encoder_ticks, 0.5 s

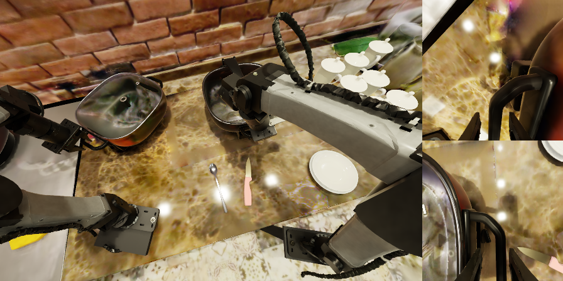R joints 43 115 99 -78 27 115, 321 -116 139, 27 -38 -89, -93 -35 -13, 33. L joints 45 88 66 -62 2 -27, 208 510 120, 11 6 -99, 95 -30 9, 33. Camera 57 -1 567, 43 11 -90, 14 -99 -6
2534,3353,3175,1158,2358,3358,33,2563,3047,2804,1343,2073,1737,33

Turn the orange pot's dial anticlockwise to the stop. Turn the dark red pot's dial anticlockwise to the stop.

2566,3154,2979,1295,2320,3368,38,2732,2973,2768,1313,2250,1854,35
